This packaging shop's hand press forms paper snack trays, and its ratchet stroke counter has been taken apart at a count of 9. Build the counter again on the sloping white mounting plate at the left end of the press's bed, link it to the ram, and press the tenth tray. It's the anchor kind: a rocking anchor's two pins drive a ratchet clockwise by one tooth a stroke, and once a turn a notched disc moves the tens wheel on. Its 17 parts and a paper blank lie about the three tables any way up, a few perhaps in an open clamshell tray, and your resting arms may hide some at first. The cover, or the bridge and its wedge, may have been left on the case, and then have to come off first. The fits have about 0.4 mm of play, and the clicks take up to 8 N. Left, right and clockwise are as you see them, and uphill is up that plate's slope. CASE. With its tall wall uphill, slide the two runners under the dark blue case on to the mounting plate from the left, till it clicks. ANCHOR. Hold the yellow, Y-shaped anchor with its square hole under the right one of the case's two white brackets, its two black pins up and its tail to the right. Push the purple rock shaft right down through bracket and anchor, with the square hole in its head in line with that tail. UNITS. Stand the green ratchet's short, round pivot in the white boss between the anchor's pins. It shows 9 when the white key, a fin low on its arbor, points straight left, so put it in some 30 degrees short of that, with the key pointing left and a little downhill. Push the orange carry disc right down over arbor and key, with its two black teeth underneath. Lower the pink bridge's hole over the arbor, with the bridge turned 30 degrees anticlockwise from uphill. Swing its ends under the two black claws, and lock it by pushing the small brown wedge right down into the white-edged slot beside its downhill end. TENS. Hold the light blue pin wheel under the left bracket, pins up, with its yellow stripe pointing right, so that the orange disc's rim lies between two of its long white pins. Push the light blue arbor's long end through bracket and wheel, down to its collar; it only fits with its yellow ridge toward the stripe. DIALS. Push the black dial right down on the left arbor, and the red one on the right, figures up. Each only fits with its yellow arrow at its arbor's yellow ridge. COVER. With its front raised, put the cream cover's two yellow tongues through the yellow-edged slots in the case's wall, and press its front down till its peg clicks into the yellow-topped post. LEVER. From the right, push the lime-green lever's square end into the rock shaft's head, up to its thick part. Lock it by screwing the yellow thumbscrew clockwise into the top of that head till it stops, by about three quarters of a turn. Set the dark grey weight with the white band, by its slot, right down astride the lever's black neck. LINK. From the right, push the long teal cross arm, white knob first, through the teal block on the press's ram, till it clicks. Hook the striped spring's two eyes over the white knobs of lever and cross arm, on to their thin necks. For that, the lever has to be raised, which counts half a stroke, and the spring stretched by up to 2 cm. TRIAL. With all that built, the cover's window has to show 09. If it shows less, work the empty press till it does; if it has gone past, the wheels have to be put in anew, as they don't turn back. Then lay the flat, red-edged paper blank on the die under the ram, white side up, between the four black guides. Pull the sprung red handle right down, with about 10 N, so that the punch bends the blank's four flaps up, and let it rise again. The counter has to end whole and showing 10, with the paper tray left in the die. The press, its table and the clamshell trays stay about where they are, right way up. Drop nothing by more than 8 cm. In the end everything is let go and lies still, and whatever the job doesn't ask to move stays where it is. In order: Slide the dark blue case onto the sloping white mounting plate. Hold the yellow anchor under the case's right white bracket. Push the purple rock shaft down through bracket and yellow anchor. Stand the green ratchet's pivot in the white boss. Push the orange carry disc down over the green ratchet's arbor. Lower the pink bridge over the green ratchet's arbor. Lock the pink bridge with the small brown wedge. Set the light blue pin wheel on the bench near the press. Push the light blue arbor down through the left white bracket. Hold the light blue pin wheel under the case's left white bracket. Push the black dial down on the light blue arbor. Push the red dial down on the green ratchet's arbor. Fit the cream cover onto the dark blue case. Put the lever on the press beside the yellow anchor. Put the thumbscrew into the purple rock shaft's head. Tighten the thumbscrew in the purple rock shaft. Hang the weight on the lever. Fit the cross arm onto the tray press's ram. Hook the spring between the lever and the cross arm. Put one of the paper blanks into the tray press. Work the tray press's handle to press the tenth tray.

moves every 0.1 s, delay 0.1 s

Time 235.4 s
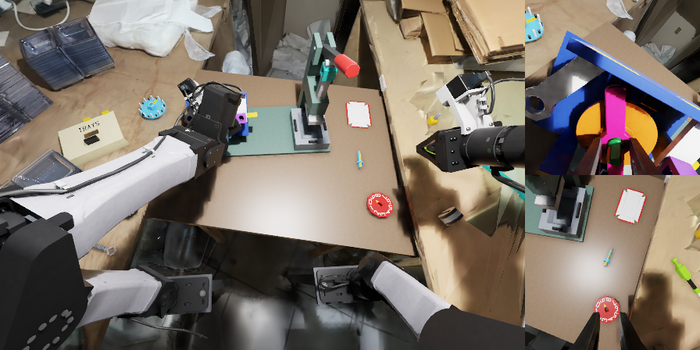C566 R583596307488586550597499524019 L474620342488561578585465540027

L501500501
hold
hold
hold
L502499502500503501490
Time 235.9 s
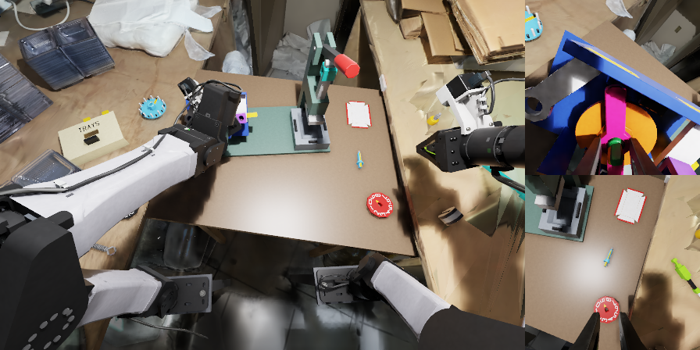C566 R583596307488586550597499524019 L474620343489562578585465540027

L504498503501506504490
L504497503501509508490
L504498502501512511490
L504498502501514512490
L503498502501514513490
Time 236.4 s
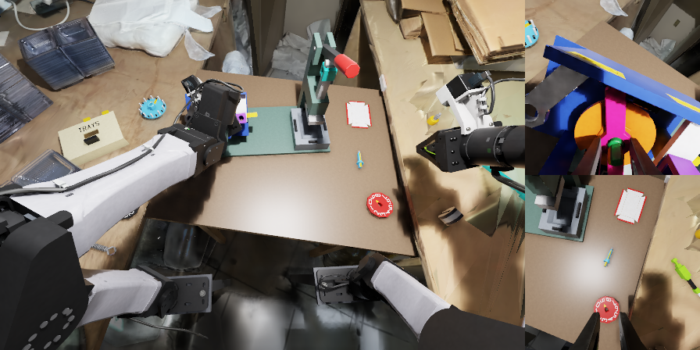C566 R583596307488586550597499524019 L474619343490562578590471534027

L503499501501515513490
L502499501501515514490
L502499501501516514490
L502499500501516513490
L503500500502516513490
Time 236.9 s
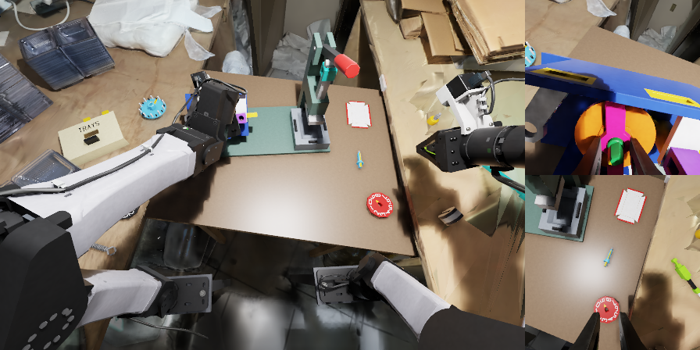C566 R583596307488586550597499524019 L474619343491562578597487521027

L503500500502516512490
L503500500502516511490
L503500500502515511490
L502500500502511508490
L501501499502507505490
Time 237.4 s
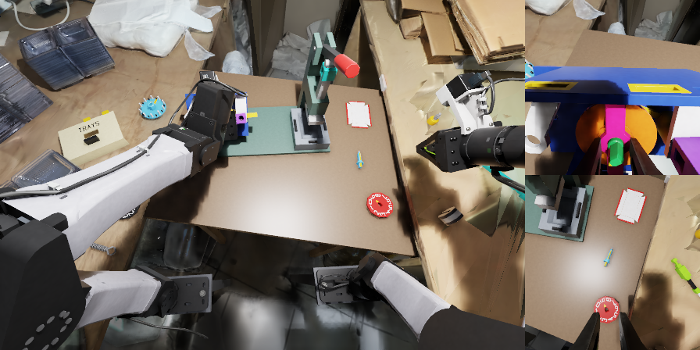C566 R583596307488586550597499524019 L474619343494562578600501508027

L500501499502505503490
L500501499502504502490
L500501499502504502490
L500501499502504502490
L500501499502504502490
L500501499502504502490
L500501499502504502490
L500501499502504502490
L500499497501502501490
L500497494499500500490
L500497494
L500497494
L501497494
L501497494
L500497494
L501497494
L500497495499501500514
L500497495499501500512
L500497495500501500511
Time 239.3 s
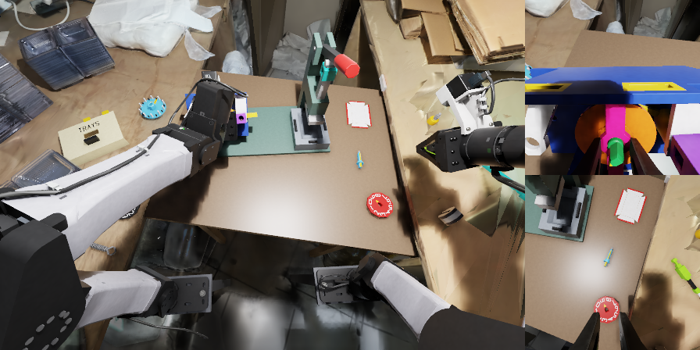C566 R583596307488586550597499524019 L474620342494563577600502506033

L502493498
L502492501503500499500
L501496501
L498500498500499500500
L497502495499498501500
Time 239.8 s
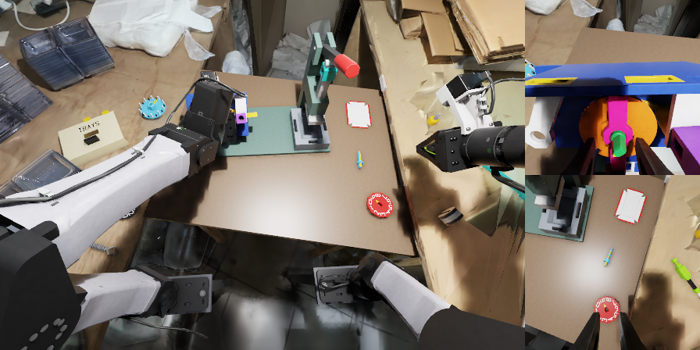C566 R583596307488586550597499524019 L474619341494564577600502505038

L496498489
L496496483497498502500
L492492476497497502500
L487492472497497502500
L474493473497495502500
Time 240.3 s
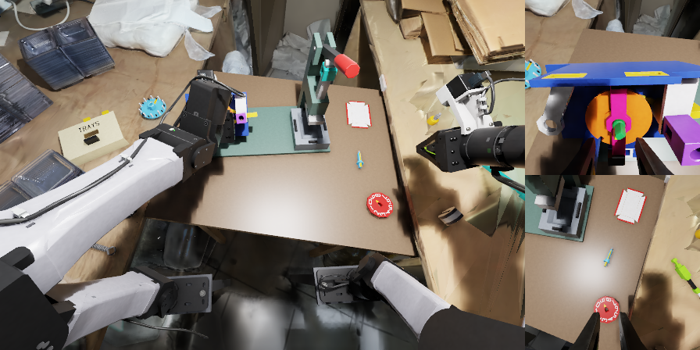C566 R583596307488586550597499524019 L473614337495564577600502505038

L463497474496494502500
L456503477496491502500
L451508480495490502500
L457511482495492502500
L459512482495493502500
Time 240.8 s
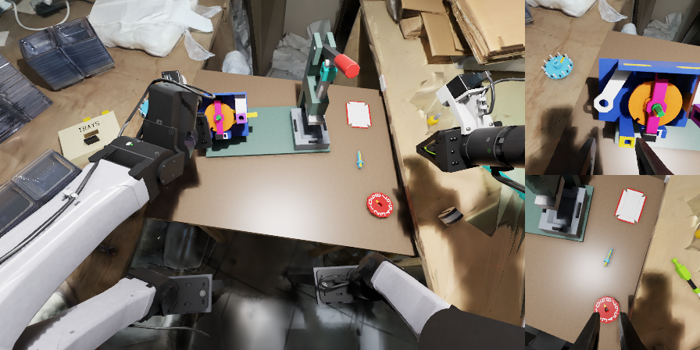C566 R583596307488586550597499524019 L459609329488563577599501515038

L460512480496493501500
L463511480496493501500
L464511478496493501500
L465511477496492501500
L468513477495493501500
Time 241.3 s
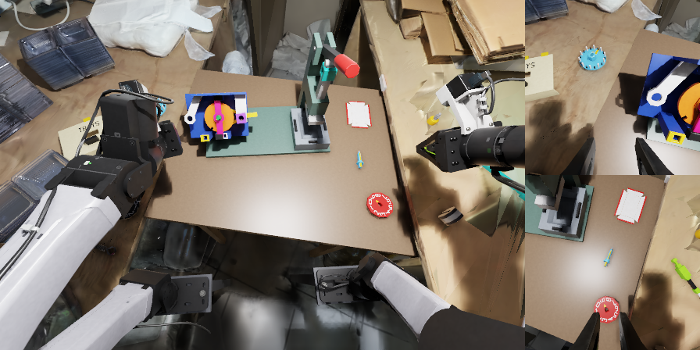C566 R583596307488586550597499524019 L443608322478563574596500528038

L468514475495493500500
L468515473495492500500
L472515474495493500500
L474515473496493500500
L474516471496493500500
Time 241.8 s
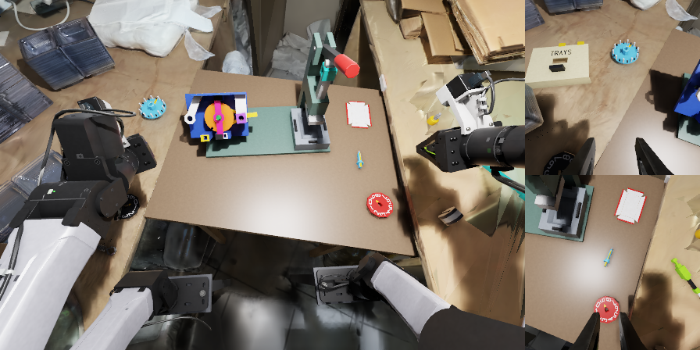C566 R583596307488586550597499524019 L429609313468563571591500541038

L478517474496494500500
L478516473496493500500
L477516471496492500500
L482516476496494499500
L480515478499493500500
